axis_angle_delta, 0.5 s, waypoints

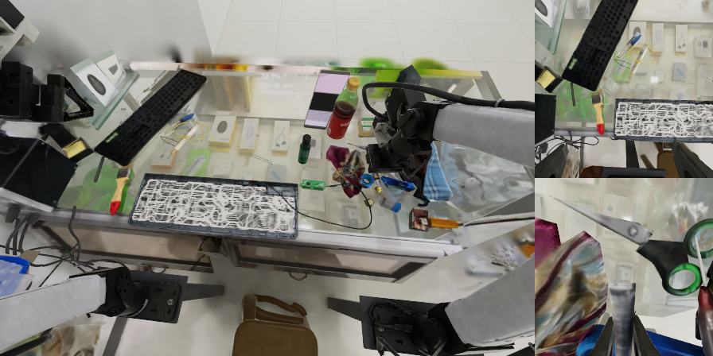R 367 -251 22, 15 2 -99, 12 -99 0, 15. L 269 361 308, 47 3 -88, 2 -100 -2, 92. Camera 50 -9 555, 45 8 -89, 10 -99 -4

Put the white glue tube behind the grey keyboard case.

right position: 0.7 1.1 5.7; rotation: 0.16 -0.98 0.15 7.9; gripper: 0.8
